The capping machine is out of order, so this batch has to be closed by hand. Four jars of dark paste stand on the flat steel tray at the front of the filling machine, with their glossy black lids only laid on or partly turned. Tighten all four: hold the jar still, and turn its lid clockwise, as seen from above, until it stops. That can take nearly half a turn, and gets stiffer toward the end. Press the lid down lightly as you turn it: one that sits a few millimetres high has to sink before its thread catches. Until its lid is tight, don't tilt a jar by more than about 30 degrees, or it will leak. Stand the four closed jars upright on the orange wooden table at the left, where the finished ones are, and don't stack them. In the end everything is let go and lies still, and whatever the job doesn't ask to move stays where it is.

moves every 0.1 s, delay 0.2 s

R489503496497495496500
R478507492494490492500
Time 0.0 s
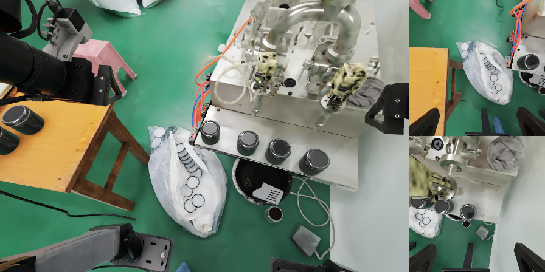C560 R577572297506590544599500486092 L440570319506589546599501485092

R470511488491486488500
R469511483490485485500
R475508479490486482500
R480508477490486481500
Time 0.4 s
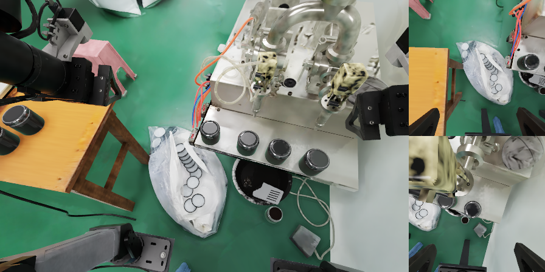C560 R569575298506592539600494499092 L440570319506589546599501485092

R486509479489488480500
R489509480489488480500
R491509483489488479500
R493510486489488479500
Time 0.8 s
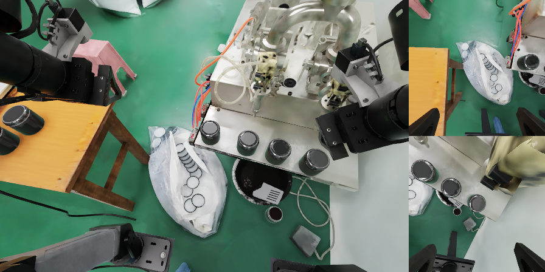C560 R559578295514593534595478520092 L440570319506589546599501485092

R494511490488488478500
R494512493488487477500
R492511497489486476500
R491510500491486476500
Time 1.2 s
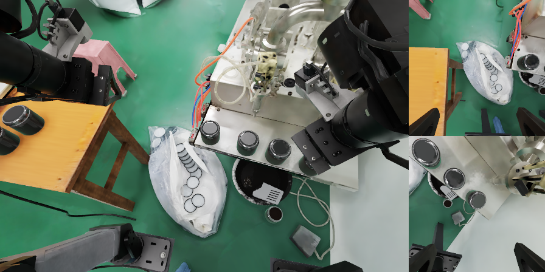C560 R552581294525592531585464538092 L440570319506589546599501485092

R490508504492485475500
R489508506493484475500
R487508507493483474500
R486507507493483474500
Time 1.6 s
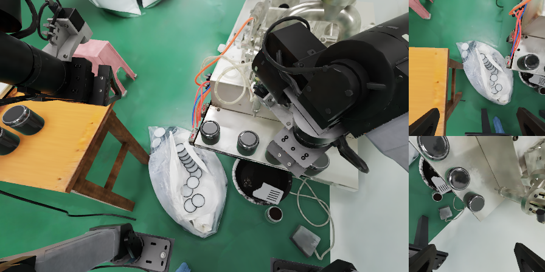C560 R544585296536588531569452554092 L440570319506589546599501485092

R484507508494483474500
R483506509494482474500
R482505509495482475500
R481504510496482475500
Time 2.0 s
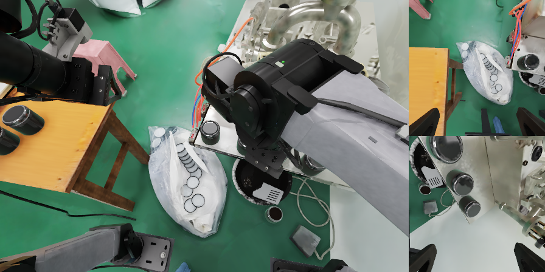C560 R537589299546582533550445567092 L440570319506589546599501485092

R479503510496481475500
R477504511496481475500
R477505511496481475500
R477506510496481475500
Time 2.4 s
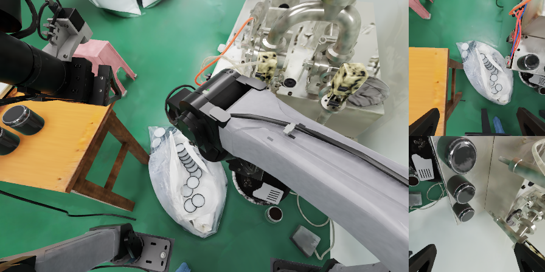C560 R526596302556573539522441578092 L440570319506589546599501485092

R477506509496481474500
R476507509495481474500
R476508509495481474500
R478509508494481474500
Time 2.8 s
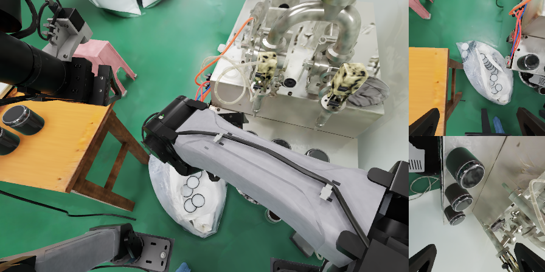C560 R517602304562564546496444583092 L440570319506589546599501485092

R480510507493481473500
R480510507493481473500
R478513507493481474500
R476516508494481475500
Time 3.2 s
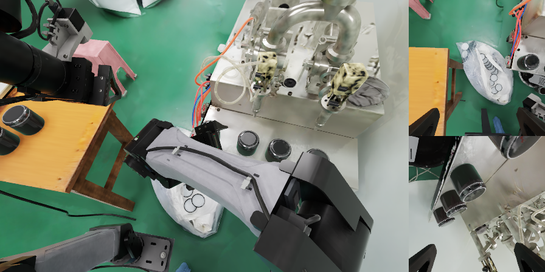C560 R508609306565554553471453583092 L440570319506589546599501485092

R475518510495481477500
R474520511495482478500
R475522512495482479500
R475524512495482479500
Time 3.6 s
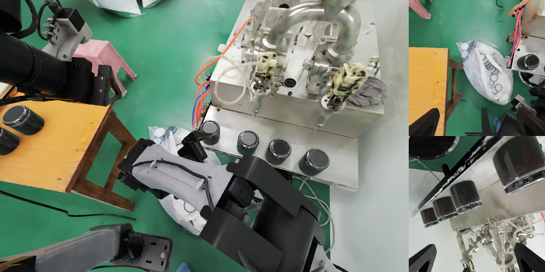C560 R501618307565546560450466580092 L440570319506589546599501485092

R476525513495482479500
R476525514495483479500
R483515511496487483500
R485512512497488485500
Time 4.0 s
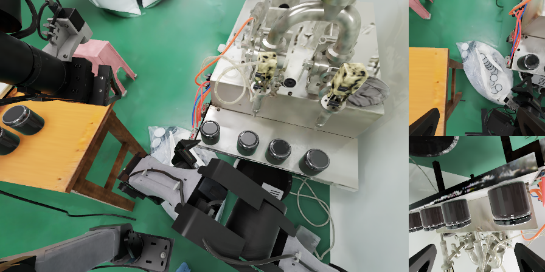C560 R494629310562541567435479573092 L440570319506589546599501485092

R487509512497489486500
R487510513498489486500
R490510511498491486500
R493507510498492487500
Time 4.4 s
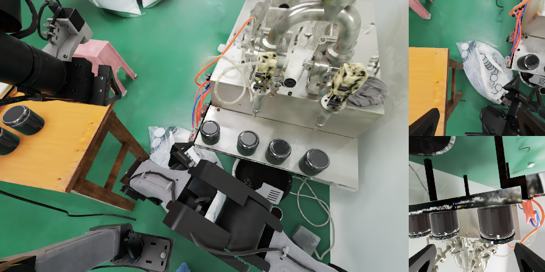C560 R490635313559539571427487568092 L440570319506589546599501485092

R495504511499493488500
R496501511500494489500
R497502510500494489500
R498503509499495489500
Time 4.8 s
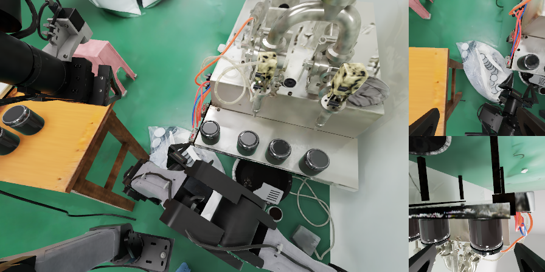C560 R486639315556538573423492563092 L440570319506589546599501485092

R499503510499495489500
R501503509499496489500
R503501508500497490500
R505500506501498491500
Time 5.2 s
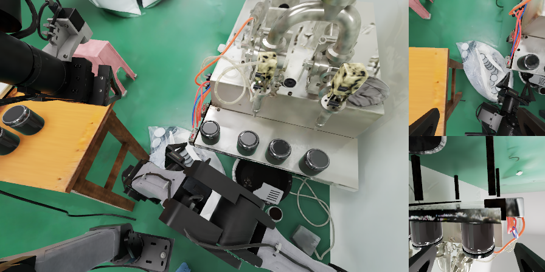C560 R484640317554538575420494560092 L440570319506589546599501485092

R506499505501499491500
R507499504501499491500
R508499504500499491500
R508498504500499491500
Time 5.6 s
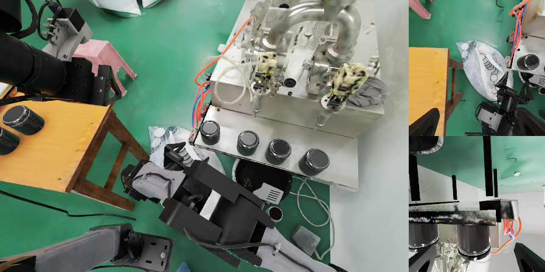C560 R483641318553538576419494559092 L440570319506589546599501485092

R507499503500500492500
R505499501500500494500
R503498500500500496500
R502496499
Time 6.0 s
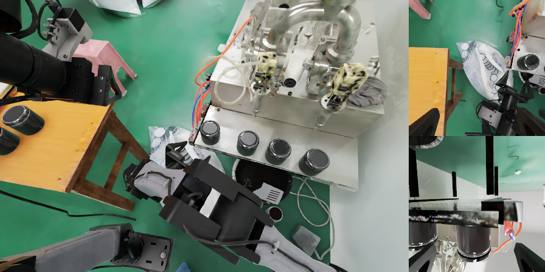C560 R484641319554535577419497558092 L440570319506589546599501485092

R501496499
R500497499
R499498500
R499498500
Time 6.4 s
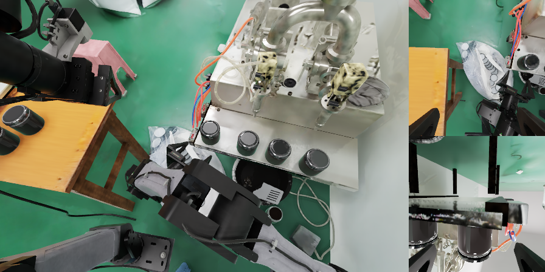C560 R485641319555533577418502558092 L440570319506589546599501485092

hold
hold
hold
R507500510500501501492
R516501521500503501492
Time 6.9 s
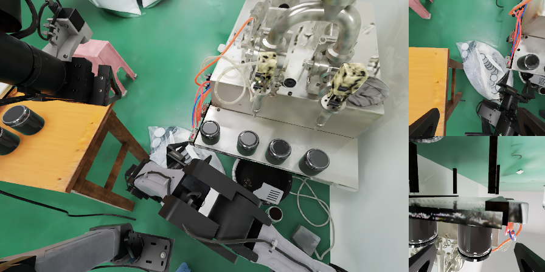C560 R485641319555533577419501558092 L440570319506589546599501485092

R523502530500504501495 L508505498
R526501535500504501500 L515510497
R519497531501503501500 L525516494499495499500
R518495528 L528514493500489499500
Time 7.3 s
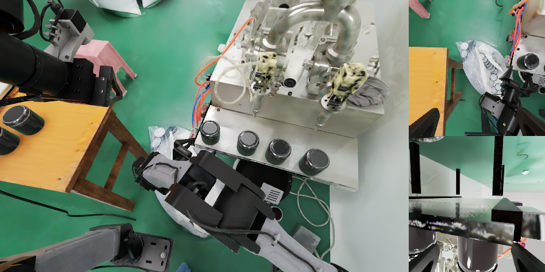C560 R490643324558533574421502561085 L442571319507589544599500484092

R515496520 L528513494499482498500
R512496513 L526513495498477497500
R510496508499502501461 L525515496497473497500
R509496505499502502461 L525518496496471497500
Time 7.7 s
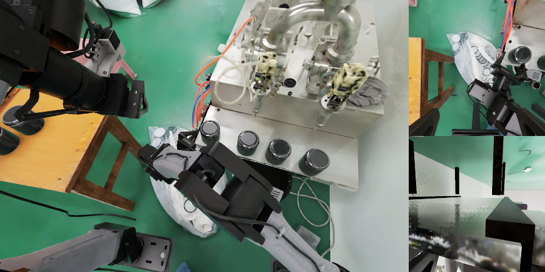C560 R493643331559532574421501562085 L453579316506592539599499487092

R513498501498502500477 L525521497494471497500
R512498500497502499486 L525524497493470497500
R507491495497501499486 L525524497493470497500
R502484492497500499486 L526524495493471498500
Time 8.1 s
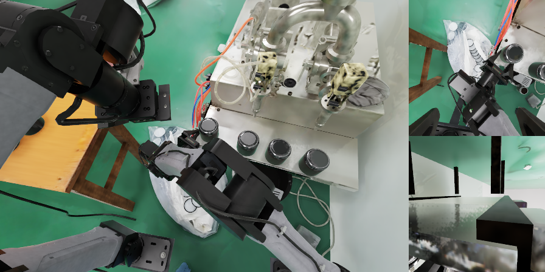C560 R493642333559532574422499562060 L464584313502594534600495508092

R495483480497497499490 L526523494493471498500
R487483470499494501490 L526524493493472498500
R490484461501492502490 L526524493493472498500
R490484455503489503490 L526524493492472498500
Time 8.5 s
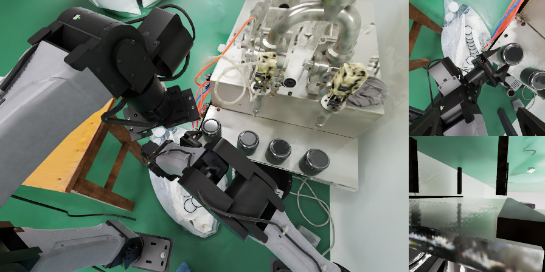C560 R496642330561533572423503563060 L475592311499597525595493531092

R493485455504489504490 L527525492492473498500
R493486460506490507490 L529524490492473497500
R491486467507491509490 L530522485492473496500
R491486469508491510490 L529522480491474495500
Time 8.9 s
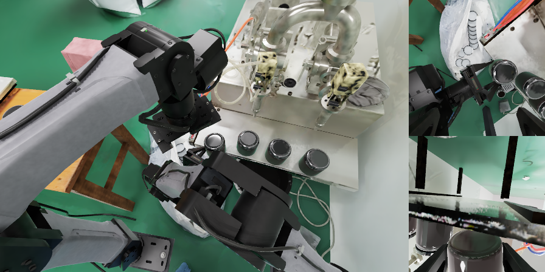C560 R499641315556535576418512555060 L484600309495599516585496553092

R489486474508492510490 L526524477490474495500
R488485480509493510490 L521525475489475496500
R486486488508495510490 L514521479491480498500
R487486492508497509490 L509521484492484499500
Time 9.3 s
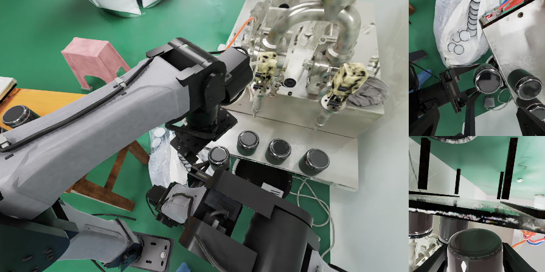C560 R501641304550535579414512549060 L494606304498600510571495570092

R487486494508498508490 L506521487494487500500
R487487494507498507490 L504522489494489501500
R488487493506497505490 L504521489494492501500
R490487494505497504490 L503516491495494501500
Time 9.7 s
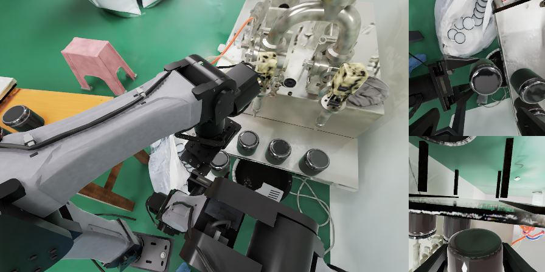C560 R501641302548535580413507548060 L497612300500600504560496580092

R491487494505497504490 L501514492496496501500
R491487494505497503490 L499513493496497502500
R491487494505497503490 L498514493496498503500
R491487494504497503490 L498514493496498503500
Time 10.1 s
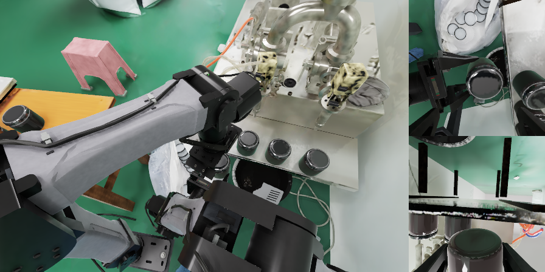C560 R501641300547535581413505549060 L499616300501600503555497583092

R491487494504497503490 L497515493497499503500
R492487495504497503490 L497512493497499503500
R492487496504497503490 L497508493497499503500
R491487496504497503490 L497505494497499502500
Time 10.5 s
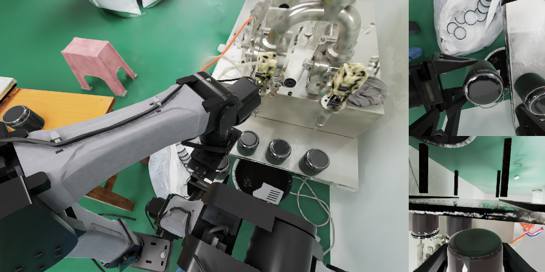C560 R501641300547535581413505548060 L499619299501600502555497584092

R490486497505497503490 L496505494496500503500
R490486497505497503490 L496505493496500503500
R491487498504498502490 L495505493496500503500
R494490500504499501490 L495504493497500503500
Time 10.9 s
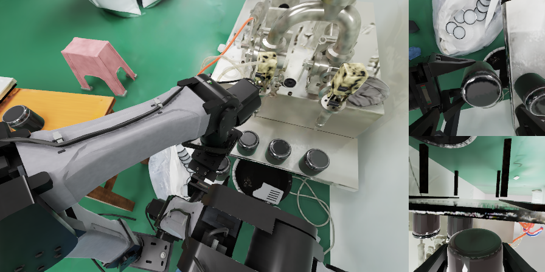C560 R500641299546535581412504548060 L500619299502600503554497584092

R497493502503499500490 L495503494497500503500
R497495503 L496502495497500503500
R496495503 L496501496498499502500
R496496503 L496500496
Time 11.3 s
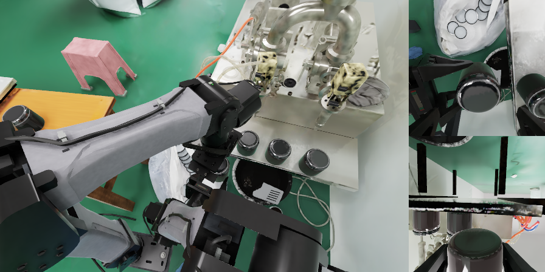C560 R500639298545535582412502547060 L499620299501600501555498584092

R497498502 L497498497
R497499502 L497498498
R498500501 L498498499
R498500501
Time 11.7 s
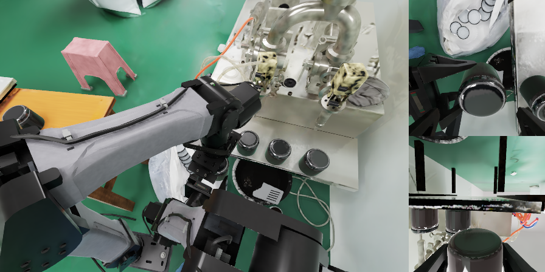C560 R499638298544533583412502547060 L499621298500600500554500584092

R498500501
hold
hold
hold
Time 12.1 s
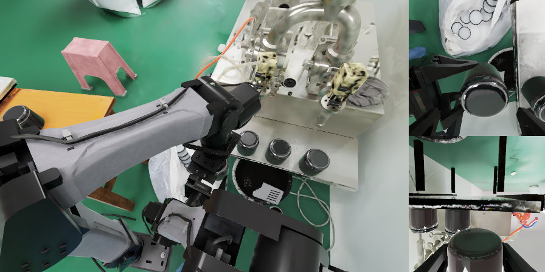C560 R499638298544533583411501546060 L498621298499600499554501584092

hold
hold
L503498506
L505497511
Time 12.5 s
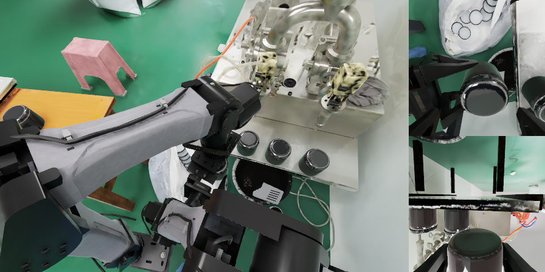C560 R499638298544533583411501546060 L498621298499600499554501584092

L505497511
L506497510
L505499508
L504500507
L503506507
L502511506
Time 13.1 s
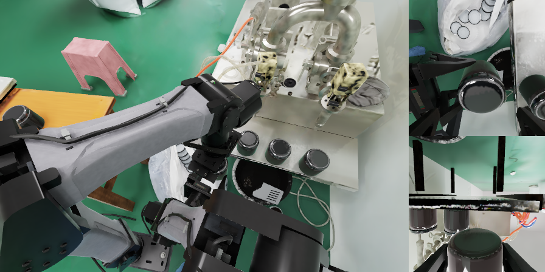C560 R499638298544533583411501546061 L499620298500600500554501584092

L501514505
L501515505
L501517505
L503516506
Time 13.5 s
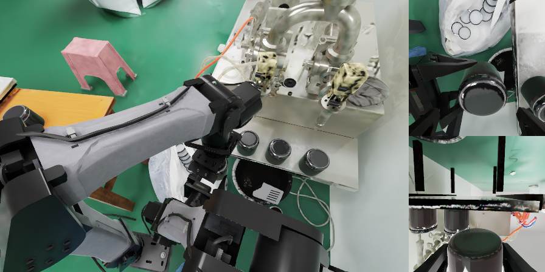C560 R499638298544533583411501546061 L499621298498600499554502584092

L503515507
L504512508
L504510508
L504508508
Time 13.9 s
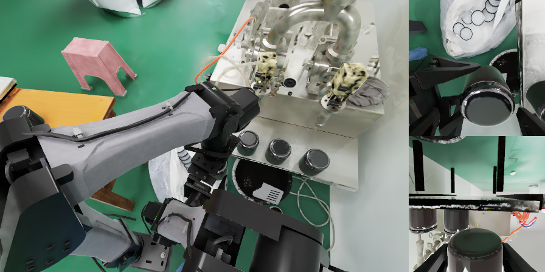C560 R499638298544533583411501546061 L498624297498600498554503584092

L504508507
L503508507
L503508507
L502507506501501499460
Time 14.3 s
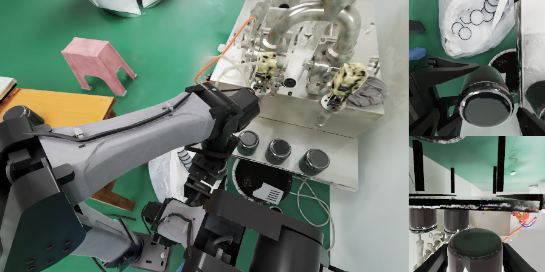C560 R499638298544533583411501546061 L498624298498600499554502584092

L502505504501501500460
L502502502500501500472
L500501499499501501484
L500501499499501501484
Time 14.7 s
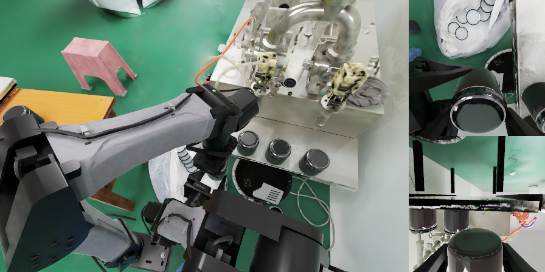C560 R498638298544533583411501546061 L499626299500600500554500584062

L500500499500500500484
L500501499500503500490
L500502499500506500490
L500503499500513500490
